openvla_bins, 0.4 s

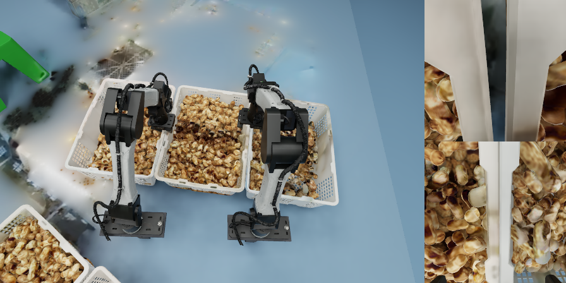R 153 -52 976, -1 42 91, 99 15 -6, 70. L -200 -49 1084, 7 46 89, 98 12 -14, 41. Camera 1075, 2 -49 -87

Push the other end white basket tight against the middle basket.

128 128 128 128 128 128 189 132 129 128 128 128 129 25
